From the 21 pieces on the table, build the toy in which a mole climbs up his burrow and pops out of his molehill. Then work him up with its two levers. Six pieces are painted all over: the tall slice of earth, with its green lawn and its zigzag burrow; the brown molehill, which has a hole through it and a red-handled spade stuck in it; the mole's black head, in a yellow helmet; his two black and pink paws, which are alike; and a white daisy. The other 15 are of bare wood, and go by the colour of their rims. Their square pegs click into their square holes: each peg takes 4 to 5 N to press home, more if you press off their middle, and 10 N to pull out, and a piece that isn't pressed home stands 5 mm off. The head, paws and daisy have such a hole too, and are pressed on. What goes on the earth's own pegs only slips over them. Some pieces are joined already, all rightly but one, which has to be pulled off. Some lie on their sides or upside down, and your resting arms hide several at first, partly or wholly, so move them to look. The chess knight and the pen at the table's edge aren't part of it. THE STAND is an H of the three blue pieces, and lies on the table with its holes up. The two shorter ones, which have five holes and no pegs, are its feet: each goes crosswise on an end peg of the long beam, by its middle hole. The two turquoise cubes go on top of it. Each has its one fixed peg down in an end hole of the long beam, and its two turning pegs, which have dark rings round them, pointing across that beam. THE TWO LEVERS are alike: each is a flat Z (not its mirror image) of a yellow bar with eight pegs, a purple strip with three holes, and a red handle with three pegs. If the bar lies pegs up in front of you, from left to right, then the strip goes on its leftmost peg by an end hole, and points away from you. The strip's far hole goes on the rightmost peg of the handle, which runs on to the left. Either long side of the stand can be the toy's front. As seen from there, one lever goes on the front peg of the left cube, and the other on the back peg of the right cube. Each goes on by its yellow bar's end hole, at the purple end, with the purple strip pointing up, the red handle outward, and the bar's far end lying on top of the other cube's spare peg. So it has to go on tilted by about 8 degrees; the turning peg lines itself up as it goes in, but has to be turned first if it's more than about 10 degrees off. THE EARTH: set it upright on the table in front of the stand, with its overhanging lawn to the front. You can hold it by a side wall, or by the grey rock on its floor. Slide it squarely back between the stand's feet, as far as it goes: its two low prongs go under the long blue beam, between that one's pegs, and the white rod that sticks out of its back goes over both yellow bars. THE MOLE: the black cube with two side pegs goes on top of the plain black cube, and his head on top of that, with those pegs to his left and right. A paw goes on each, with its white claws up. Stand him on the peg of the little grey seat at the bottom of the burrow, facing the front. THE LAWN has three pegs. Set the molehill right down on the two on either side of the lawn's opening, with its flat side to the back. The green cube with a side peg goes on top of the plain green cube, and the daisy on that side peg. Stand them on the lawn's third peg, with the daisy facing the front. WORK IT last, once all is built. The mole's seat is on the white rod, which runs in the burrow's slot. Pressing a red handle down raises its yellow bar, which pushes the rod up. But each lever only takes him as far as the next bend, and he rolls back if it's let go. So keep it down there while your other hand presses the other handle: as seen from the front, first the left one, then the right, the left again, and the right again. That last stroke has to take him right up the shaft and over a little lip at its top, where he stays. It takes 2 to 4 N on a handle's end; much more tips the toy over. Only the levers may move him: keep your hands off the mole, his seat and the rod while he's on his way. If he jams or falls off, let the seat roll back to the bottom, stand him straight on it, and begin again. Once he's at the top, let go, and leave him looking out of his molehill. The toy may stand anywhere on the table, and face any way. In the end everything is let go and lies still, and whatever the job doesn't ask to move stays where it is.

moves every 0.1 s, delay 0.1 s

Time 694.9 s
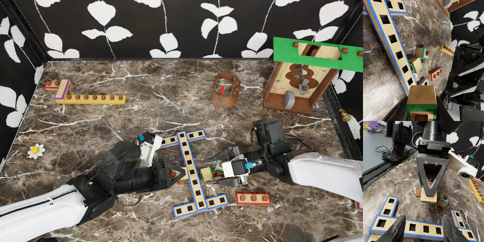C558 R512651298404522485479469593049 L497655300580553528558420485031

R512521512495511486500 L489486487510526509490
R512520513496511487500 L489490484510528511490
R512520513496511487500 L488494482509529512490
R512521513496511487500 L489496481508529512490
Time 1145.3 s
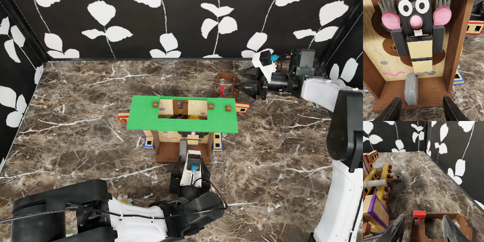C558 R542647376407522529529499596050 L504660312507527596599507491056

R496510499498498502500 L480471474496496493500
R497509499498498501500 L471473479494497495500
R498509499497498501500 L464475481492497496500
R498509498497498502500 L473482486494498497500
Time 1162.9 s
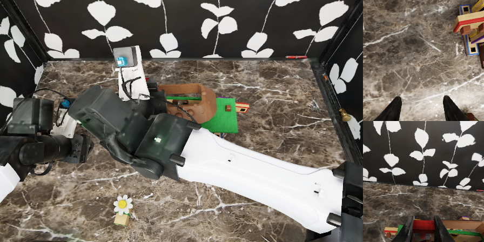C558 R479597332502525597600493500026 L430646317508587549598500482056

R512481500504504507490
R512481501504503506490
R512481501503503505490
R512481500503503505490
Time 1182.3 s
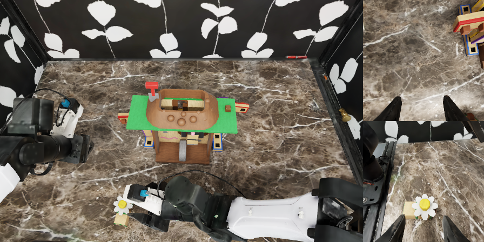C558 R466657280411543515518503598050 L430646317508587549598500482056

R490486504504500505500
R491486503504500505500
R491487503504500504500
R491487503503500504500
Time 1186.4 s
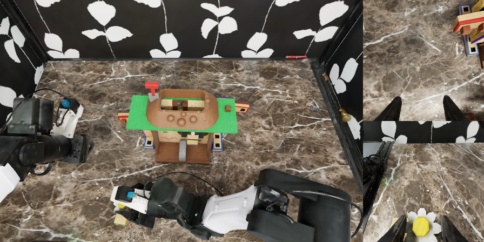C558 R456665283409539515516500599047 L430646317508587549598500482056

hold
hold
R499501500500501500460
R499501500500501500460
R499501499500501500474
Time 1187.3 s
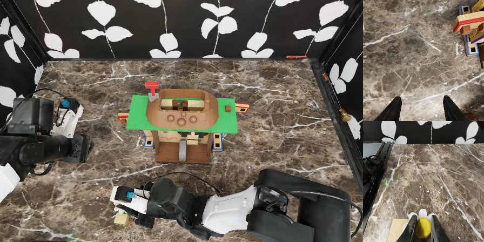C558 R456665283409538515516499599020 L430646317508587549598500482056

R499484499
R501467500502501500490
R503450500503501500490
R508431502508501501490
R512424504512501501490
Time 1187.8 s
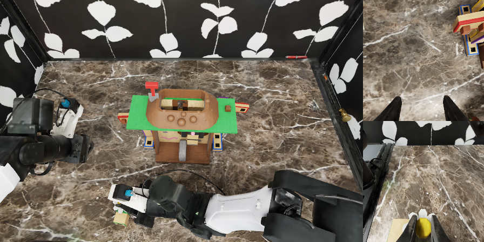C558 R456657283409539516516498599020 L430646317508587549598500482056

R520429505515501499490
R526438505516501496490
R531444506517502495490
R533444506518502495490
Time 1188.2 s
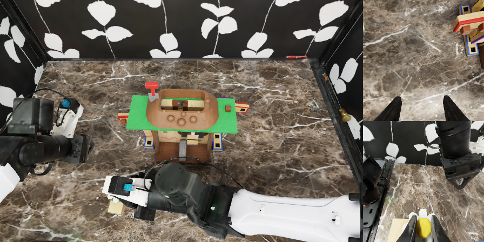C558 R460633283407532520516484598020 L430646317508587549598500482056

R536443509519503495490
R539442510520503495490
R542444510520503495490
R545447509520502495490
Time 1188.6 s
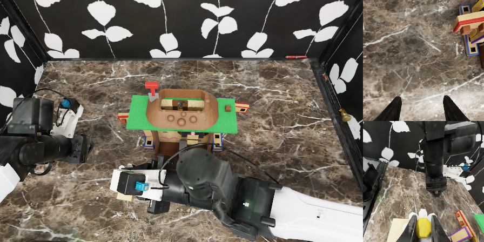C558 R469614285408528527517466592020 L430646317508587549598500482056

R548451510521502495490
R550453510522502495490
R552455510523501495490
R553456509523500496490
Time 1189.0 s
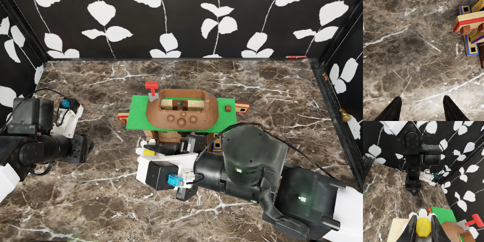C558 R483597290409522536520446582020 L430646317508587549598500482056

R554459509525499496490
R554463509526498496490
R549471509525497496490
R543477508524495496490
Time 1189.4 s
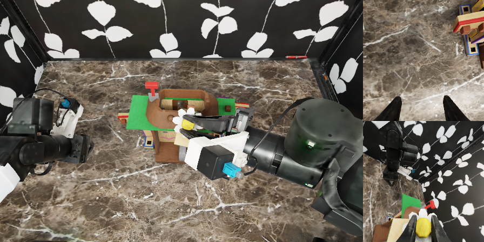C558 R501583297412514545522427565020 L430646317508587549598500482056

R531483502519494496490
R528488504520493497490
R528490507521493497490
R524491505519494499490
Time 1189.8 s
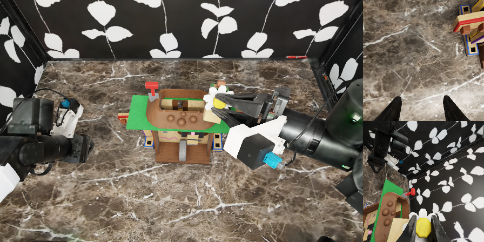C558 R513579304413508548520415549020 L430646317508587549598500482056

R520498509520494499490
R518503512521493499490
R516504513519494499490
R513511516519495499490
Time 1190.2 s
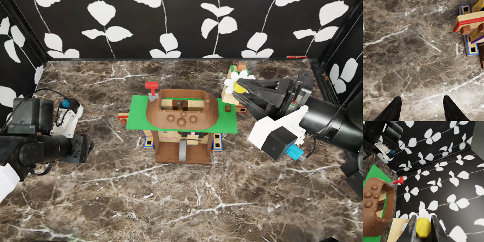C558 R522578311412500548518407533020 L430646317508587549598500482056

R509516515519495499490
R507514510516495499490
R505515504512497500490
R501515496509497500490
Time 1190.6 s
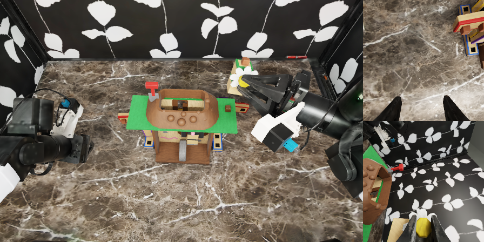C558 R525585318411495546516404522019 L430646317508587549598500482056

R500518494506498500490
R501516496504499500490
R502514497
R502514498
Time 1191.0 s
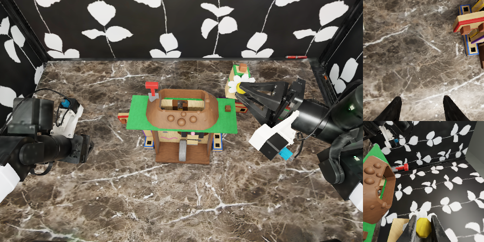C558 R525589317410492543516403516020 L430646317508587549598500482056

R502515498
R502514499
R502514499
R502511499
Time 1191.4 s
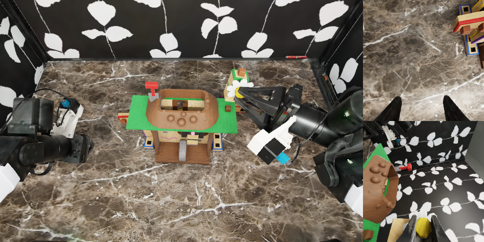C558 R525592317410491542516402514020 L430646317508587549598500482056

R502512499
R502513499
R502512499
R502510500
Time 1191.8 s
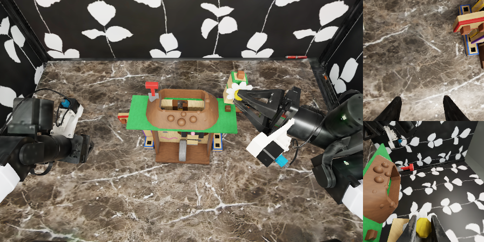C558 R525594317410491542516402514020 L430646317508587549598500482056

R502507499
R502507499
R502507499
R502507499
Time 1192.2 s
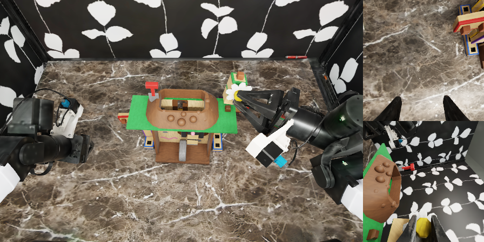C558 R525595317410491542516402513020 L430646317508587549598500482056

R502507499
R502508499
R502507499
R502508499
R502508499
R502508499
R502508499
R502508499
R502506499
R501502499
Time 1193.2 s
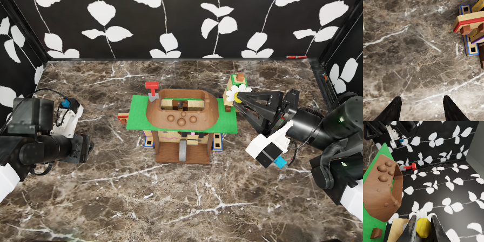C558 R525596317410492542516402515020 L430646317508587549598500482056

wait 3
R501505499
R501509499500501500490
R501512500501502500490
R501506500
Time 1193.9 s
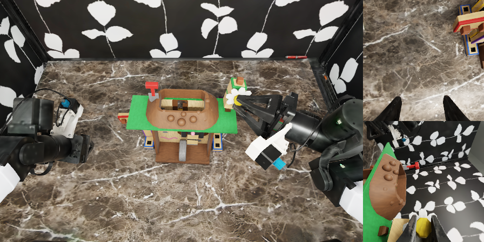C558 R525599317410493543516403516020 L430646317508587549598500482056

R501502501503501501490
R501503502503501501490
R501503502
R500505503
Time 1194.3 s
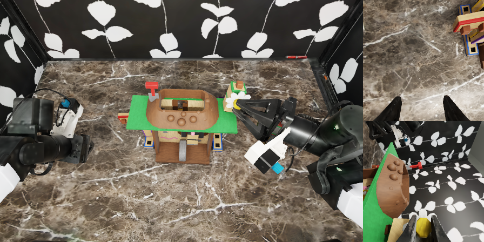C558 R525601316410492543516402514020 L430646317508587549598500482056

R500507503
R500507503
R500506504
R500505504
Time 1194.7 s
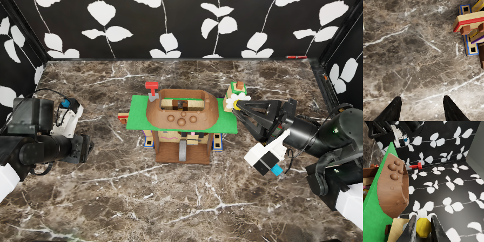C558 R525601316410490543516402512020 L430646317508587549598500482056

R500505504497501500490
R500505504497501500490
R500505504497501500490
R500505504497501500490
R500505504497501500490
R500505504497501500490
R500505504497501500490
R500505504
R500505503497501500490
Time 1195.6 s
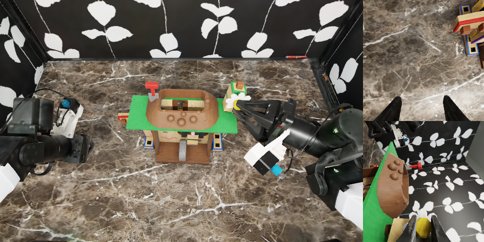C558 R525601316410490543516402511020 L430646317508587549598500482056

R500505503497501500490
R500504502497501500490
R500504502497501500490
R500504502497501500490
R500504502
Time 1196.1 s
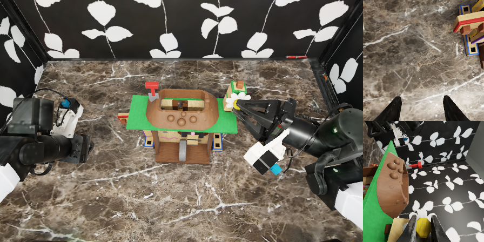C558 R526601316410490543516402511020 L430646317508587549598500482056

R500504502
R500504502
R500504501
R500503501
R500503501
R500503501
R500503501
R500503501
R500503501
R500503501
R501503501
R500503501
R497504498498499499490
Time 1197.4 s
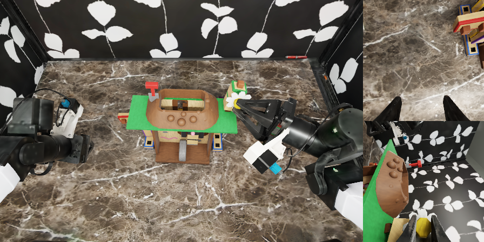C558 R526601317411490544517402512019 L430646317508587549598500482056

R495504495497498499490
R494504494496498498490
R494504494496498498490
R494504494497497498490
R495504494498496498490
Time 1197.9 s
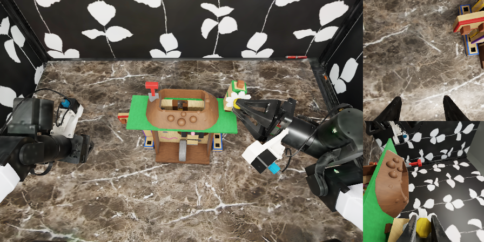C558 R525601317412491546517402513019 L430646317508587549598500482056

R495504494498496499490
R495504495498496499490
R495504495498496499490
R495504494498496499490
R495504494498496499490
R495504494498496499490
R496503495499497499490
R497502497499498499490
R498502498
R498502498
R498502497
R498502497
R498502497
R498502497
R498502498
R498502498
R498502498
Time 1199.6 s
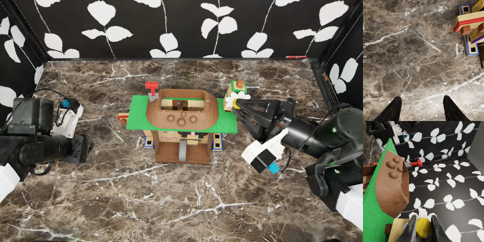C558 R525601317412491546516402513019 L430646317508587549598500482056

R498502498
R498502498
R498502498
R499502498
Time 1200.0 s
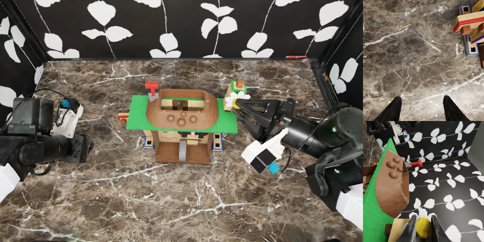C558 R525601317412492546516402513019 L430646317508587549598500482056

R499502498
R499502499
R499502499
R499501499
R499501499
R499502499
R497503495497497500490
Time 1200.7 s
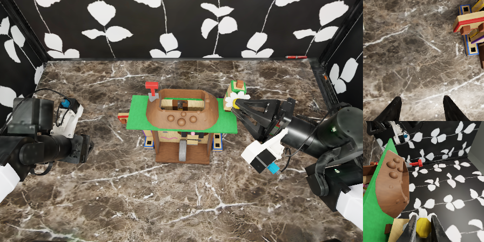C558 R525601317412492546516402513019 L430646317508587549598500482056

R495505493496495500490
R493506491495493500490
R494506491495494500490
R494506492495494500490
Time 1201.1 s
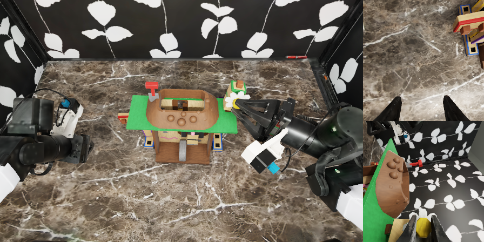C558 R525601317411492546516402513019 L430646317508587549598500482056

R494505492496494500490
R494505493496494500490
R494505493496494500490
R494505493496494500490
R494505492496494500490
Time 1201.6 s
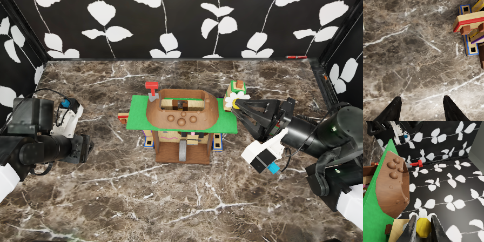C558 R525601317411492546516402514019 L430646317508587549598500482056

R494506491496494500490
R495504494497495500490
R497503496498497500490
R498502498
R498502498
R498502497
R498502497
R498502497
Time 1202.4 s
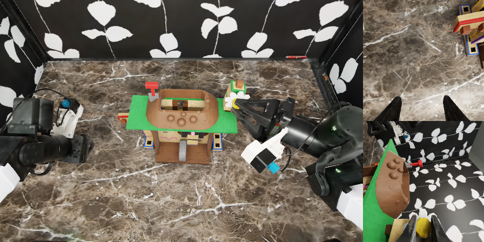C558 R525601317411493546516402514019 L430646317508587549598501482056

R498502497
R498502497
R498502497
R498502497
R498502498
R498502497
R499501497
R499501497
R499501497
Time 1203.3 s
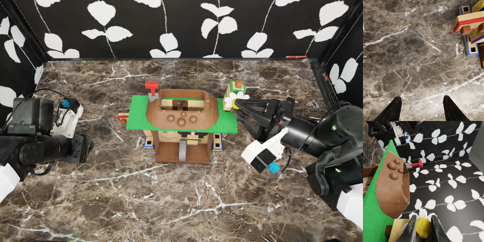C558 R525601317411493545515402515019 L430646317508587549598501482056

R496504493496496501490
R494507490494493501490
R493509489493492501490
R493509490494492500490
R495506492496495500490
R497503494498497501490
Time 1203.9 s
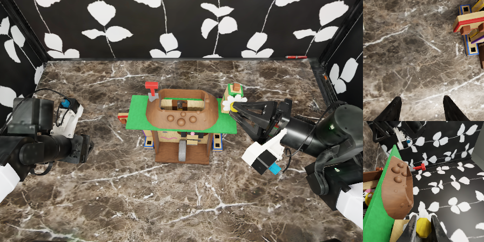C558 R524602316409494542515403519019 L430646317508587549598501482056

R497502495499497501490
R497502495499497501490
R497502495499497501490
R496502494498497501490
R496503493498496501490
R498502496499498501490
R499500498500499501490
R501499501501501501490
R502498503502502501490
R502498502
R502498502
R502498502
R502498502
R502498502
R502498502
R502498502
R502499502
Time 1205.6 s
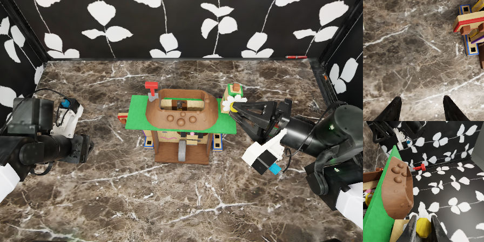C558 R524602316409494542515403519019 L430646317508587549598501482056

R502499502
R502499502
R502499502
R502499502
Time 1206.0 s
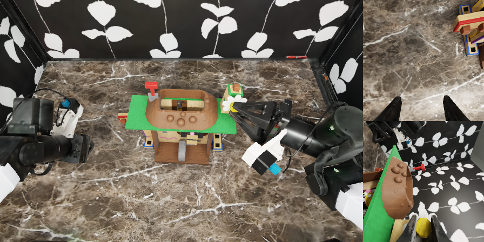C558 R524602316409493542516403519019 L430646317508587549598501482056

R502499502
R500502501502501498490
R498505500504499496490
R497506498507499493490
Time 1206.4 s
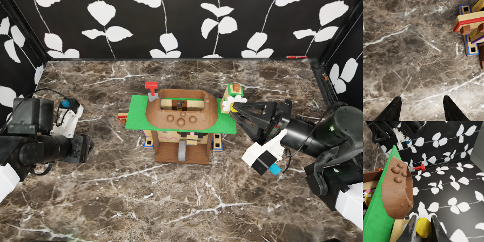C558 R524602316409493542515403518019 L430646317508587549598501482056

R496507497510499490490
R495508497510500489490
R495509497509500488490
R496508498507500489490
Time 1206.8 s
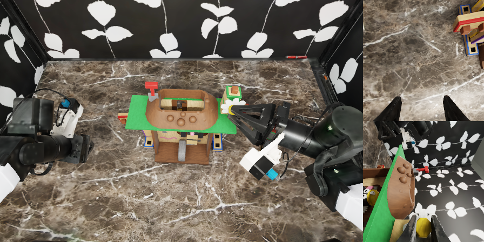C558 R523604314409496540508401509019 L430646317508587549598501482056

R496507499506500491490
R498504500503501494490
R499501501502501496490
hold
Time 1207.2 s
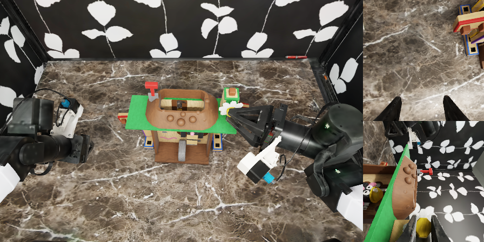C558 R522605314408499540502400503020 L430646317508587549598501482056

hold
hold
hold
hold
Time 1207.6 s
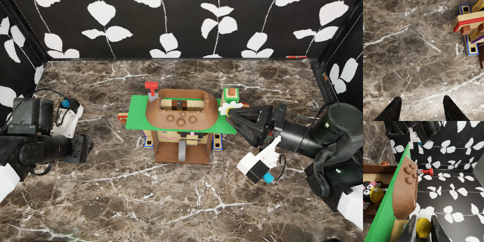C558 R522605314408500540501400503020 L430646317508587549598501482056

hold
hold
hold
hold
